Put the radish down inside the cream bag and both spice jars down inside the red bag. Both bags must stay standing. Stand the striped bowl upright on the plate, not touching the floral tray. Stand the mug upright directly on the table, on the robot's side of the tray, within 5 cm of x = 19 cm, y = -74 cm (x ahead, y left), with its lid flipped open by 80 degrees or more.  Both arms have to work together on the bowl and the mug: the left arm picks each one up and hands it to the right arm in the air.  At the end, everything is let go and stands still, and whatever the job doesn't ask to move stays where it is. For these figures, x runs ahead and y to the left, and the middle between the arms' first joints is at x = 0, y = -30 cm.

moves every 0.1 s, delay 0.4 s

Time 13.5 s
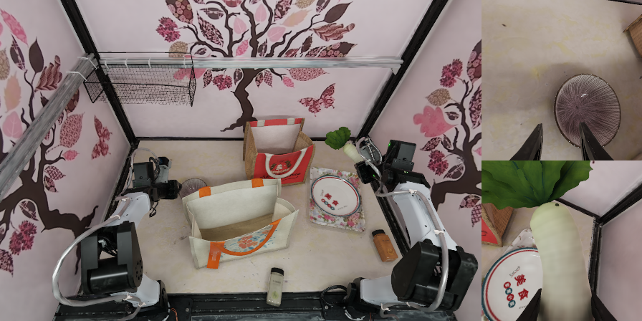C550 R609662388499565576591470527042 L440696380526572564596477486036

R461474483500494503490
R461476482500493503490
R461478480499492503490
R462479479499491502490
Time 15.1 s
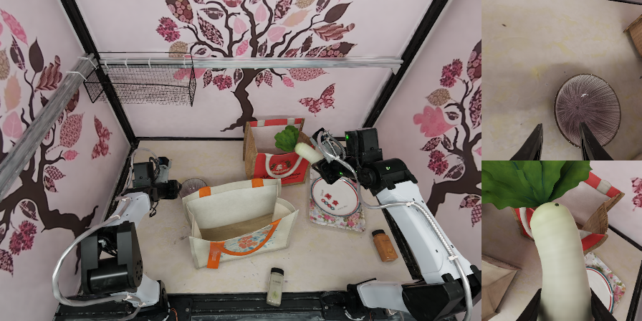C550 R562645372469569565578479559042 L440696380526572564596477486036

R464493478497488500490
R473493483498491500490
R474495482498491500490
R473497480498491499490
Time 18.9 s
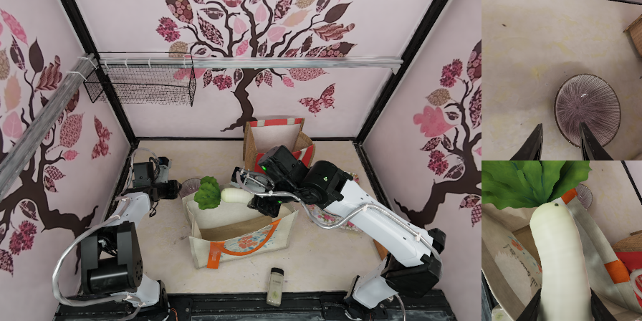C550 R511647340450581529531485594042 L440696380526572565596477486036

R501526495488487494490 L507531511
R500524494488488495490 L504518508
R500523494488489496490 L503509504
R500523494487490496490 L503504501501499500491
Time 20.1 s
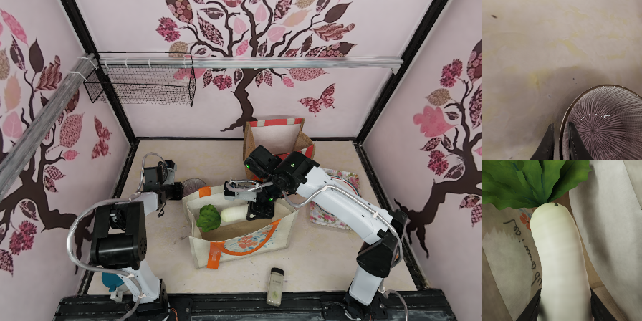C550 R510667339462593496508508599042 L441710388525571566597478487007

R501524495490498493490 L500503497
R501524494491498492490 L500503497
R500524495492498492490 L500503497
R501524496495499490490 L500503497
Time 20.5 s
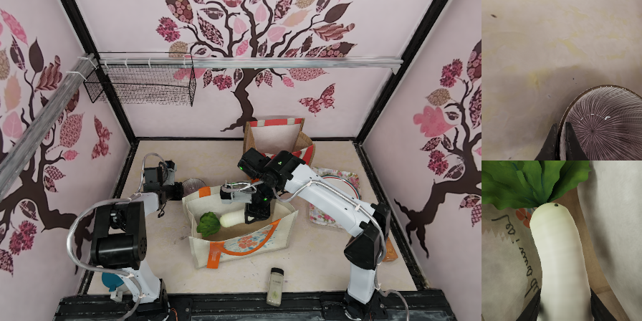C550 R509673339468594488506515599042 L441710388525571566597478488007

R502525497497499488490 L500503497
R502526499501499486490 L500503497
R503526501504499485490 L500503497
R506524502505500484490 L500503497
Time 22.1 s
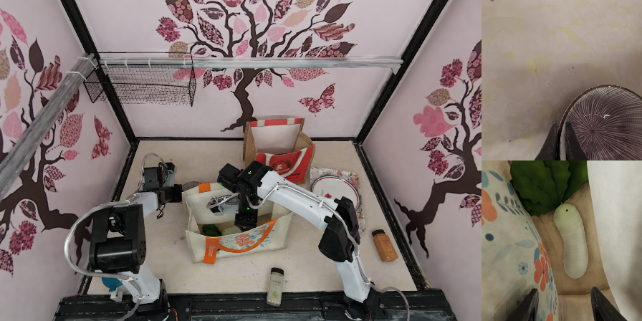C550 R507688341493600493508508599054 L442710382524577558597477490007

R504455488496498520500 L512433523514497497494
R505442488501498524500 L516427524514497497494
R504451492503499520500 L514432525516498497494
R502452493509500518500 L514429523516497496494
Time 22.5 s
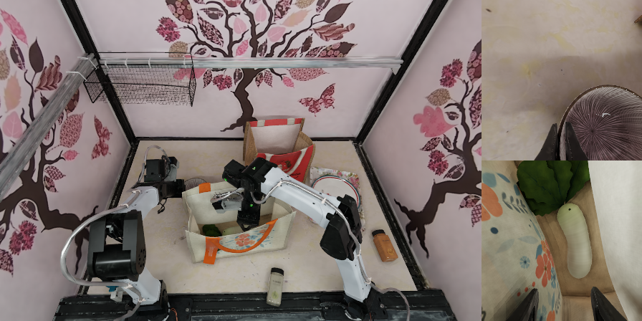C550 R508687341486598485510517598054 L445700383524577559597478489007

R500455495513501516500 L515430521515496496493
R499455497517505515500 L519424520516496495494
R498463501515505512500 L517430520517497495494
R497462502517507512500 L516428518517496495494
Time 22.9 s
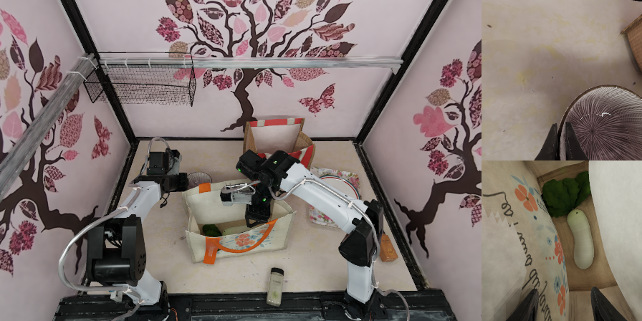C550 R511672338470595488508515599054 L449692385523577560597478490007

R496464506517510511500 L517427517516496495494
R497462508518515512500 L520421516517496495494
R497467508515512511500 L517427516517497495494
R498466510514515512500 L517427512517496494494
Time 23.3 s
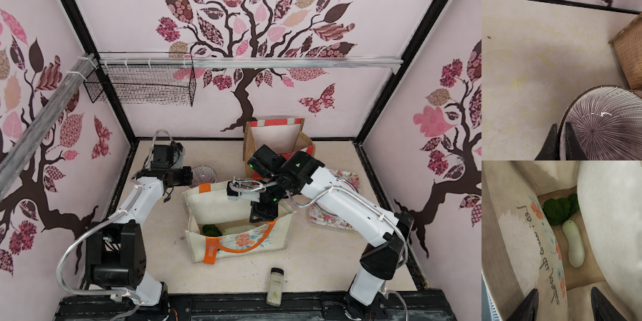C550 R512661337459591502511503599054 L454684386523576561597478491007

R497465512513517512500 L518427510516496494494
R499465513511522512500 L523422508517496493494
R500471511508517511500 L519428509517497493494
R503469512507519512500 L519427507518497493494
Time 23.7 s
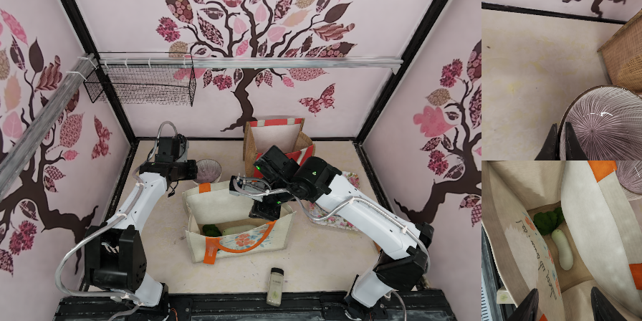C550 R512652338454587519522490597054 L459675386522574563597478492007

R505467513506522512491 L520428503516497493494
R507464513505525513491 L525424500517497492494
R504467510505519512489 L521429502517498492494
R508470509504520512493 L521431498516499492494
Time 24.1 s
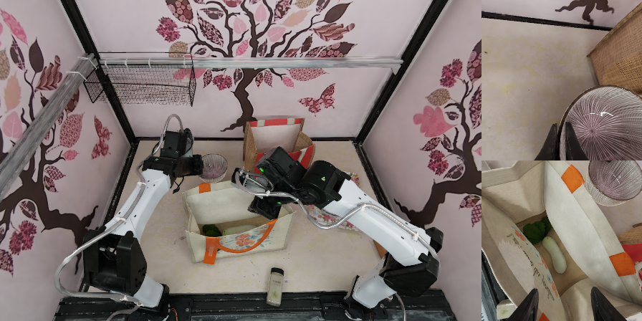C550 R513648340454583531539487591054 L465667385523573564597477493007

R511472509502522511500 L522432496515499492494
R513470509502525512500 L527430492514500492494
R515467510502527513500 L532429488514501492494
R515472510502528513500 L532434483513502492494
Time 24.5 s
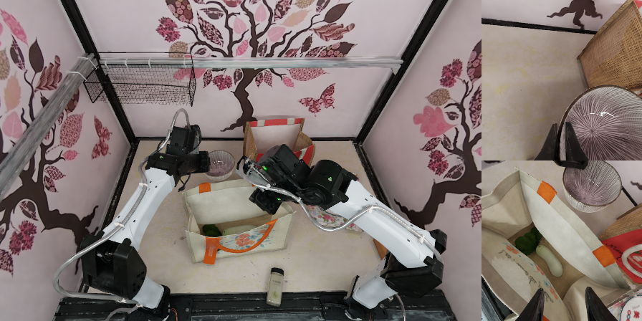C550 R514643343456579542557489581040 L471660383523572565597476492007

R516476510501528513500 L530441481511502493494
R516478510501528513500 L528447478510502494494
R516478511501528513500 L528449478509502494494
R515478511502527513500 L526452479509503494494
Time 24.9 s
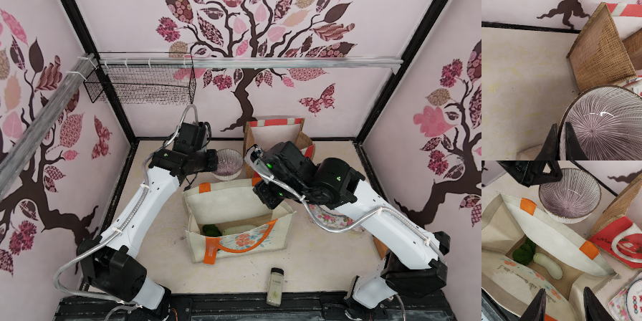C550 R517636345460576552576495565040 L481652378526572565596476488007

R513481510502525512500 L522455482508502493494
R511486509502521510500 L517459488509501493494
R510487508502519509500 L515461491509501493494
R509487508502517509500 L514461494509500492494
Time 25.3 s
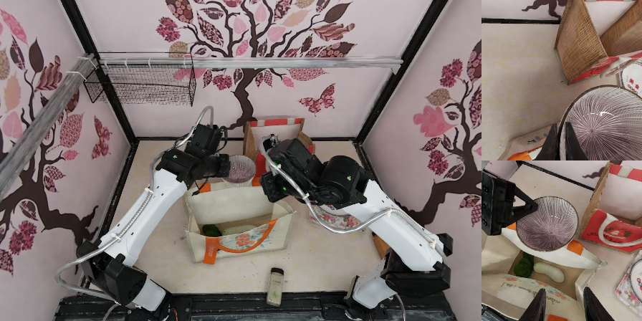C550 R522630347467572561590505544040 L490649369528575560596479482007

R508487507503516508500 L514460497510500491494
R507488506503513507500 L513460500510500490494
R506489505504511506500 L512462502510500491494
R505490505504509505500 L512462502510499491494
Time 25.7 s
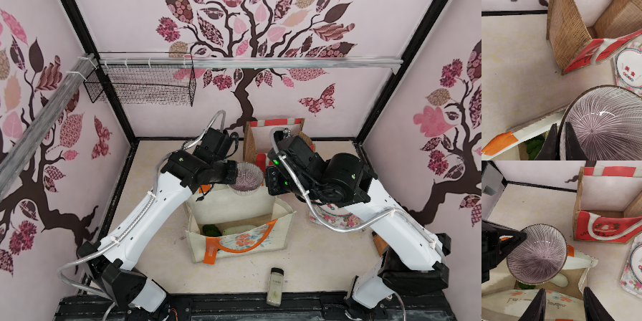C550 R525628349473571565596512526040 L494649362528578556596482478007

R504490505504508505500 L514463502510500490494
R504489505504508505500 L514465502509500490494
R503490505504506504500 L512466504509499490494
R502492504503505503500 L511465506510499490494
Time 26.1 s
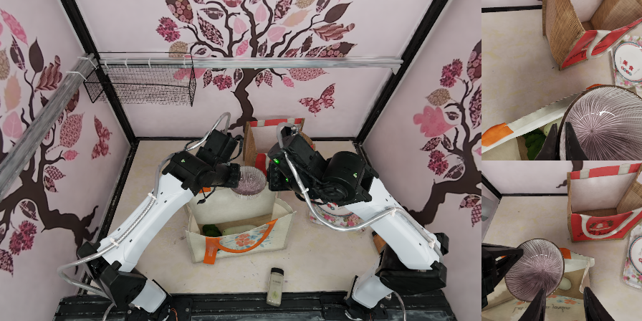C550 R527626350477569568597517516039 L496648359528579555596483476007

R501493503503503502500 L510465509510498490494
R501493503503502502500 L510464510510498490494
R501493503504502501500 L509464510511498489494
R500493503504502501500 L509465510511498489494
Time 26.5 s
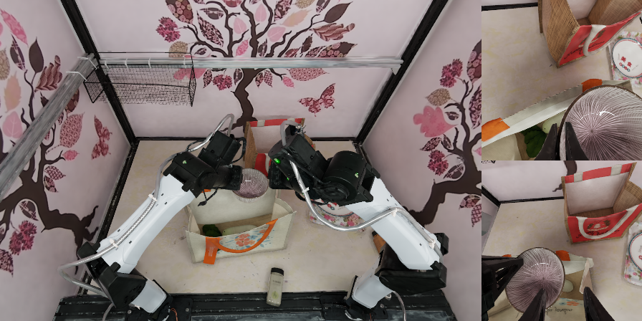C550 R527625350478568570597520511039 L497648357528580553595483475007

R500493503503501501500 L509469509510498490494
R499494503503501502500 L507473507509499492494
R499496502 L505479505507499494494
R499498502 L502488503504500496494
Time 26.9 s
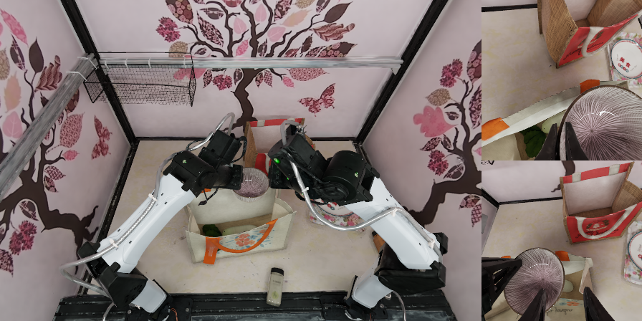C550 R528625351479568570598519510039 L498646358529578555595482475007

L500494501
L499497500
hold
hold
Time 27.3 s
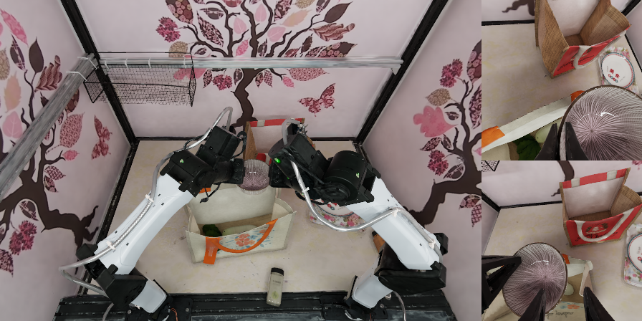C550 R528624351479566572597520510039 L500640360533572560594477475007

L501501499
R501499499 L501502499
R501498499 L500502499
R501498499
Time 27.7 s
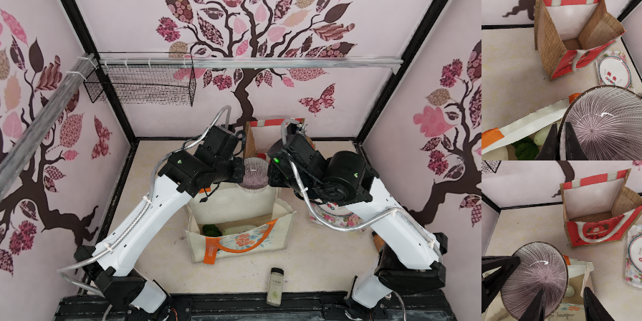C550 R527624352479566572597520510039 L500639360534571561594477475007

R501499499
R501499499
hold
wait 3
R496511505497500498495
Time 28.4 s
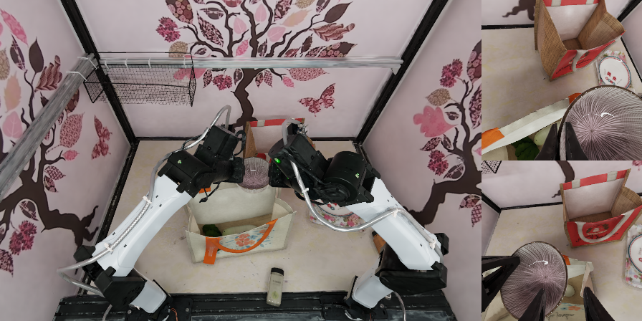C550 R528623351479565573597521510039 L500639360534571561594477475007

R492520510494500496495
R491527513494500496500
R490532513494499497500
R492530512496499498500
R493519510
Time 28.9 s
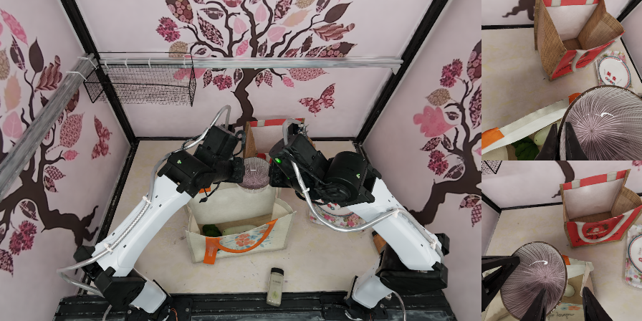C550 R528624351479566572597521510035 L500639360534571561594477475007

R494508508
R496503507501498503500
R498503506
R498505505
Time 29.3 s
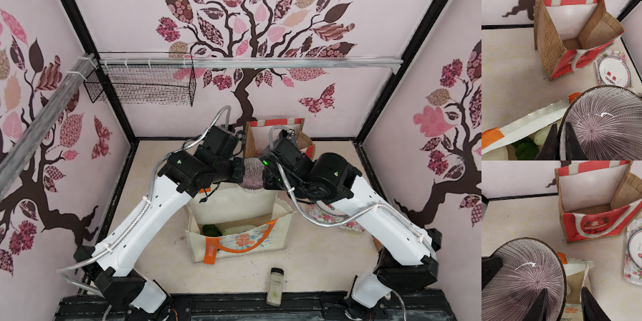C550 R525635355484571568599515508035 L500639360534571561594477474007

R498506505
R499506505
R499504505
R499501504
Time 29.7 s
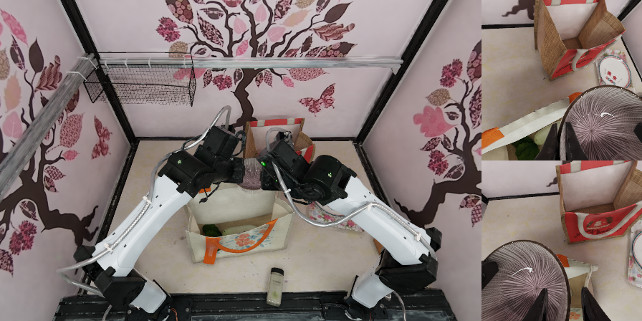C550 R524637356482570569598516508035 L500639360534571561594477475007

R499499502
R500498501499499501491
R501499501499499501491
R501499501499499501482
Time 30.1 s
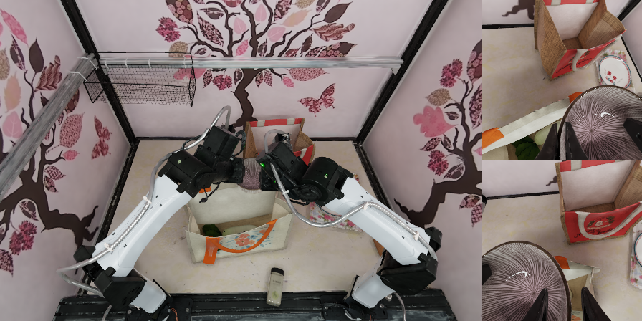C550 R524639357482570569598516509035 L500639360534572561594477475007

R502499501499499500483
R503499500499500500486
R501499498500499499490
R500499497500498499491
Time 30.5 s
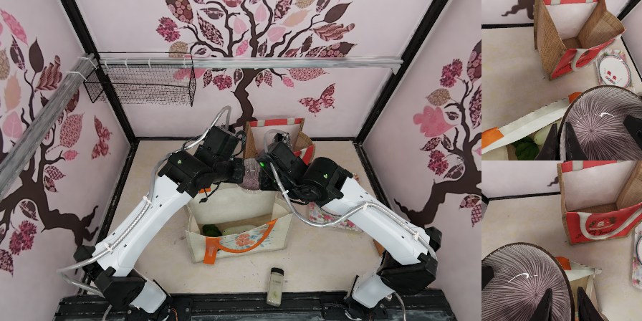C550 R523639357481570569598518509020 L500639360534572561594477474006

R500500497500497498492
R500500496500497497495
R500500496500497497495
R500500496500497497493
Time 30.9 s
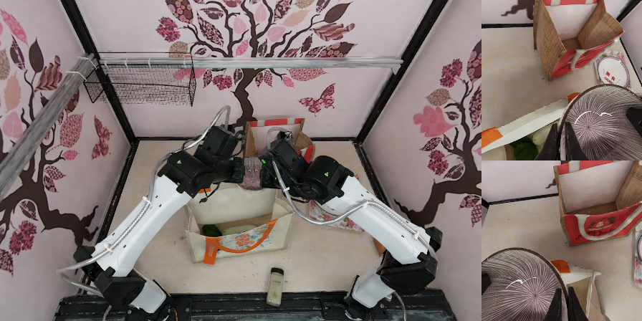C550 R525639359482570569598520506008 L500639360535571561594476475006

R500500496500497497493
R500500497500497498493
R500500497499497498493
R500501497499498498493
R500501496
R500501497
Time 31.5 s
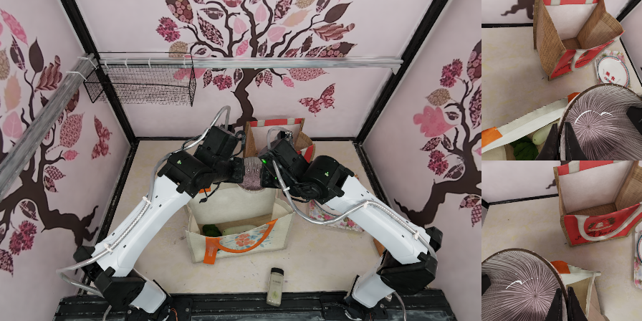C550 R525639359482569570598520506008 L500639360535571561594475475006

R500501497
R500500498
hold
hold
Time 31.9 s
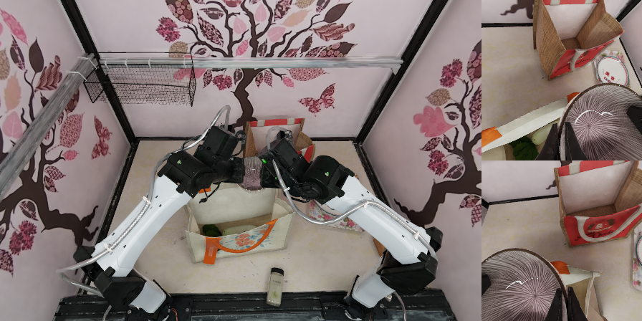C550 R525638359482569570598519507008 L500639360535571561594475475006

R499501499
R499501499 L498501501
R498501499 L498501501
R498501499 L498501501
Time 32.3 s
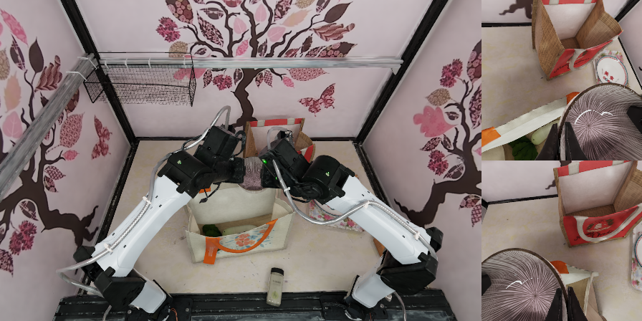C550 R525638359482569570598518507008 L500639360536571560593475475006

L498501501
R498501499 L498501501
hold
L498501501500500502530
L498501501500500502530
L499500501500497499522
R500493514504509508494 L504500499498496495500
R500490518506511510494 L506500498497497494500
R499490517506511510494 L506500498497497494500
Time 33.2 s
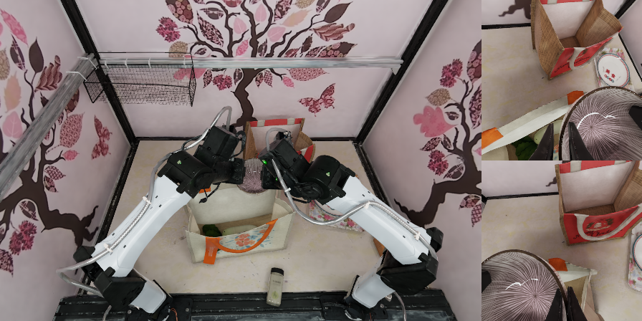C550 R525641355482574565598511516008 L499639360534572561594481471034

R499490516505510510494 L502488493497497495500
R499493512504508508494 L499476489498498496500
R498494508504506506494 L493466484498499497500
R498498504502503503494 L488467480
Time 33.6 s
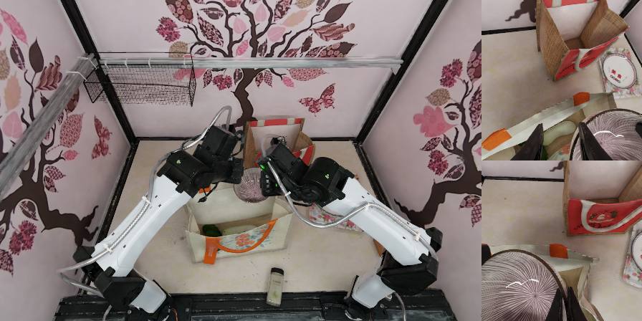C550 R525641354481574564598511516008 L498639360532572562594481473035

L489483483495500501500
R512498504499501502494 L482497485494500504491
R525494509499501504494 L476507488493500505491
R538491513499502506494 L473510491494500505482
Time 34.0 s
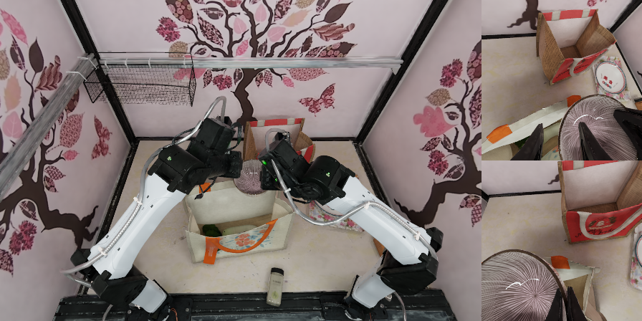C550 R524638358481570569598518510008 L497626358535567565594476474035

R541486512500500507494 L474507491497501504483
R537484509501498508494 L477505489499502503489
R520489503500495506494 L484505489499503503500
R518497504499494504494 L483508492498502503491
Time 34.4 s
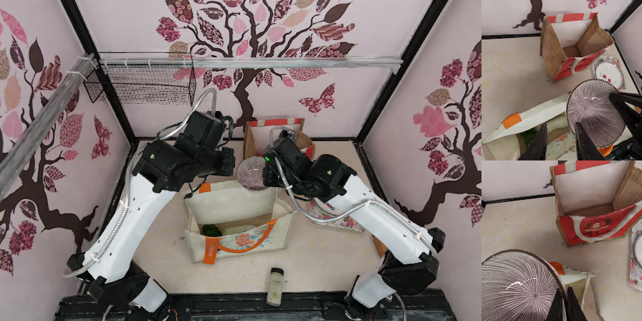C550 R531639362484570569598520503008 L491624356532570564595478477021

R521501505499494503494 L481511494498502504495
R528504507499494502494 L477515495497501504496
R522499505500495502494 L483510494498502503500
R519499504501494502494 L480511493500502502500
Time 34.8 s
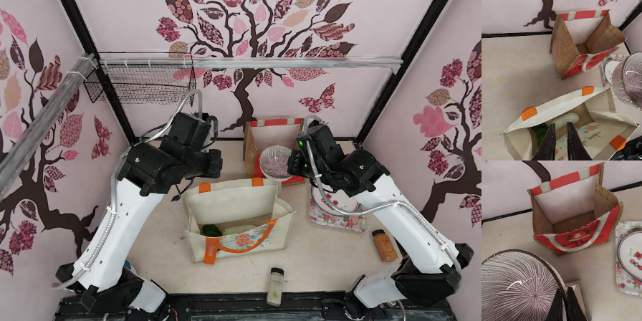C550 R545634366484568572597526497008 L484624354530570565595481477002

R519504505501493502494 L475516493500502503500
R525510506500494501494 L468520493501501504500
R520507505500494500494 L479511496502502502500
R515508505500493500494 L481511498503502502500
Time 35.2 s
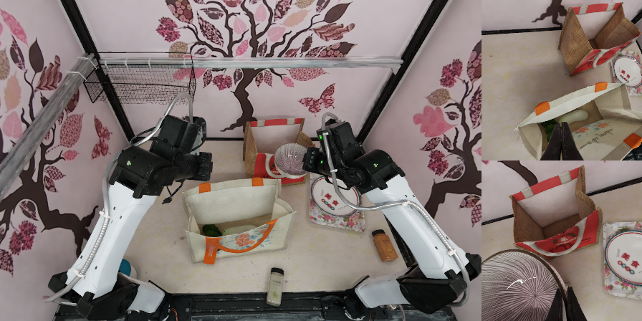C550 R556636370487568572596526493008 L477628353526573564597484479000

R515512505500492500494 L479514499504502503500
R520518505498492500494 L472520498504501504500
R516513504499493499494 L480513498504502503500
R512513505499491500494 L482510498505502502500
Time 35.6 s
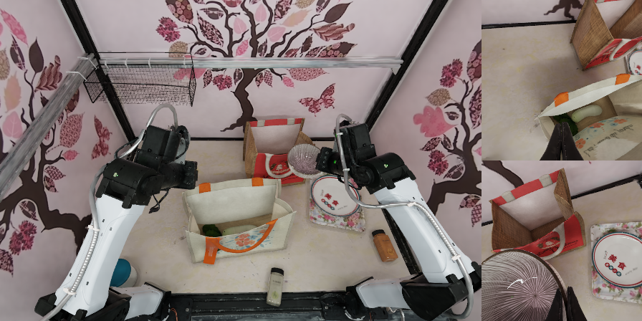C550 R567641373490570571596524489008 L467633351521574564598488482000

R511516505500490500494 L482512499506502503500
R515523505498490500494 L475519498505500504500
R512517504499492500494 L483513498505501503500
R510516505500491501494 L488508500505502502500
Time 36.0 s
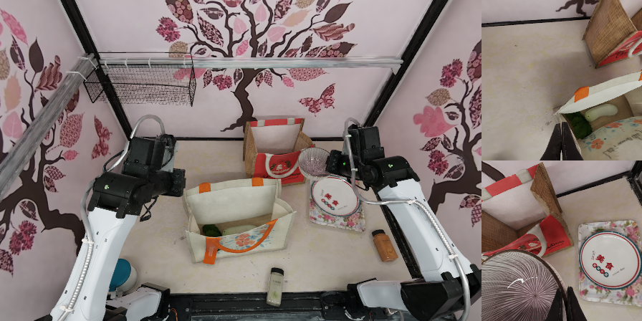C550 R577648375493573568597521487007 L457639349515574566599493484000

R509518507500490502494 L491507501505502502500
R514526508499490502494 L489510501504501502500
R510520507499491501494 L493508500503502501500
R507522509499489502494 L498504501503503500500
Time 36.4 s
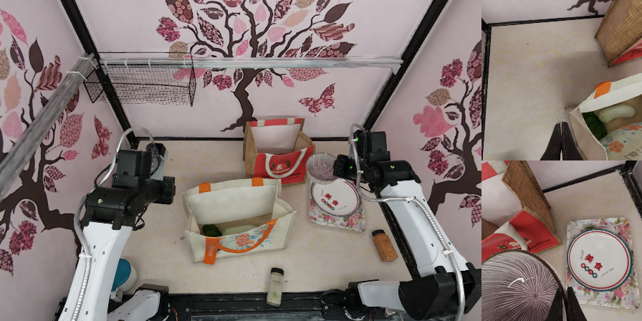C550 R585655377495575566597518486007 L449644348510572568599498488000

R507525511499489503494 L502501502503503499500
R513533512499489503494 L504501502502503499500
R508528509499490503494 L504501502
R506527511500489503494 L503502501
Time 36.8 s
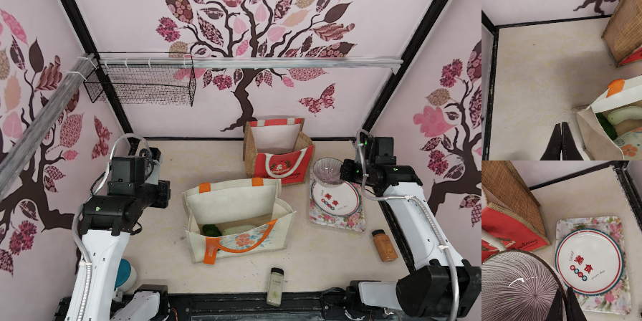C550 R593662378496577564598517486007 L445646347507571570599501489000

R506526513501488504494 L503502501
R511531514502489505494 L503502501
R506527511501490505494 L502500500
R504528511502489505494
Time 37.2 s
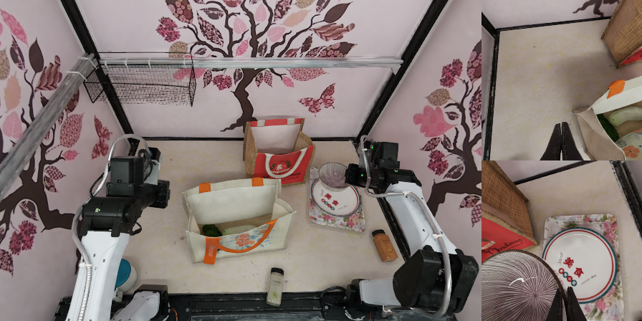C550 R601672380495578562598516487007 L446646348508570571599501488000

R503527513504488505494
R508533513504488505494
R505528510503489505494
R502528509504489504494
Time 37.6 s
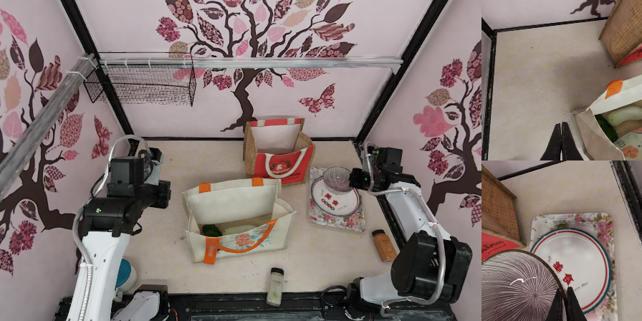C550 R608682383494579561598517488007 L446646348509570571599500486000

R499529510505489504494
R499532510505489505494
R496535507503490505494
R491534506503491505494
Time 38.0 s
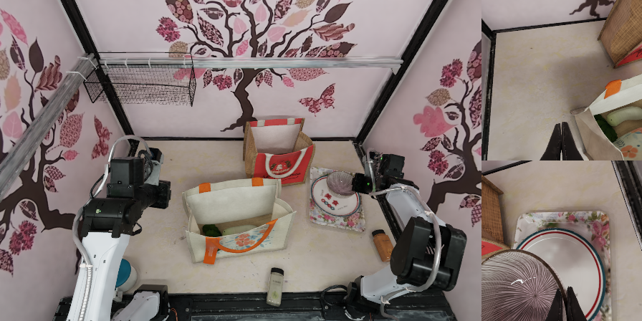C550 R614692386492578562598517490007 L446646348510570571599500486000

R487528505504491505494
R486525505504491505494
R487515505503492505494
R487507504503492505494
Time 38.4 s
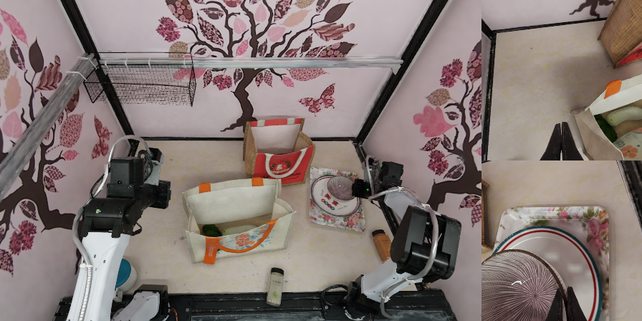C550 R618703387491578562598517492007 L446646348510570571599500486000

R487507500500492505494
R486507498499492505494
R486508498499493505528
R486508498499493505528
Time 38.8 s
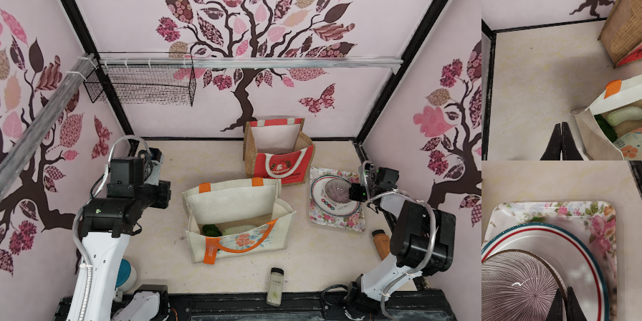C550 R617707388491575565598518494007 L446646348510570571599500486000

R487508497498493505521
R489508495497495504500
R492506495497497503500
R495504495498498502500
